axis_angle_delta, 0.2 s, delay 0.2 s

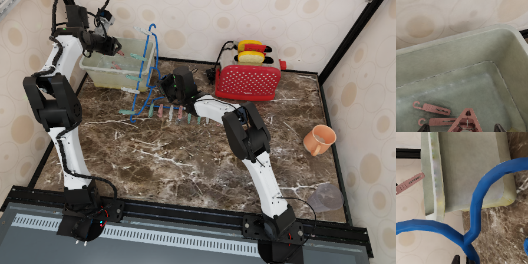R 481 169 129, 53 79 -32, -12 -31 -94, 6. L 589 355 207, 72 -24 -65, -31 -95 1, 49. Camera -148 -47 837, 51 3 -86, 11 -99 3

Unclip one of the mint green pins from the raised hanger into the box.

right position: 0.0 0.0 0.0; gripper: 0.0
left position: -6.0 -1.9 6.2; rotation: -0.75 0.47 -0.47 10.7; gripper: 8.4
